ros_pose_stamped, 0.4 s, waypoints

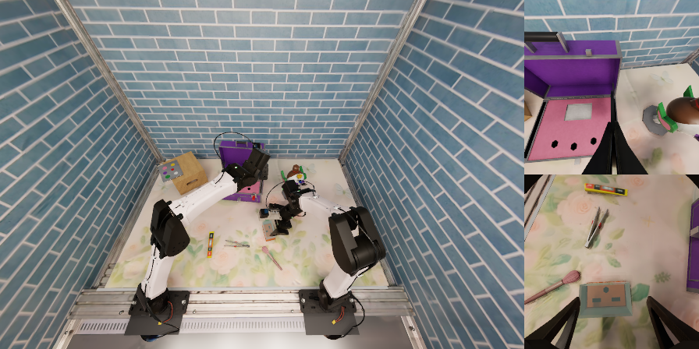R 272 -104 64, -10 61 -79, 98 19 2, 90. L 476 -52 212, 78 -14 -61, -13 -99 6, 4. Camera -54 -58 801, 64 -1 -77, -1 -100 1
right_pose: {position: {x: 0.2717, y: -0.1036, z: 0.0636}, orientation: {x: -0.601, y: -0.729, z: -0.214, w: 0.247}}
right_gripper: {position: 0.0897}
left_pose: {position: {x: 0.4763, y: -0.0520, z: 0.2120}, orientation: {x: 0.895, y: -0.046, z: 0.441, w: 0.054}}
left_gripper: {position: 0.0039}

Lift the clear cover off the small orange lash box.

right_pose: {position: {x: 0.2596, y: -0.1004, z: 0.0696}, orientation: {x: -0.588, y: -0.734, z: -0.210, w: 0.267}}
right_gripper: {position: 0.0903}
left_pose: {position: {x: 0.4795, y: -0.0670, z: 0.1784}, orientation: {x: 0.898, y: -0.042, z: 0.438, w: 0.029}}
left_gripper: {position: 0.0004}
